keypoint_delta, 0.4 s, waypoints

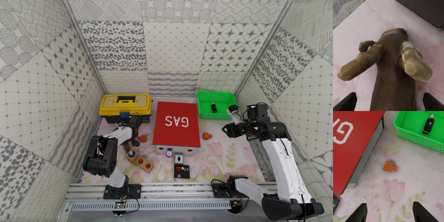R 344 605 383, -21 82 54, 94 0 35, 59. L -278 825 450, -55 77 32, 66 17 73, 84. Camera 886, 2 77 63, 100 -2 0

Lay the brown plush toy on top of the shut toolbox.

R500500500496500498504500501 L503507502511507499500504497
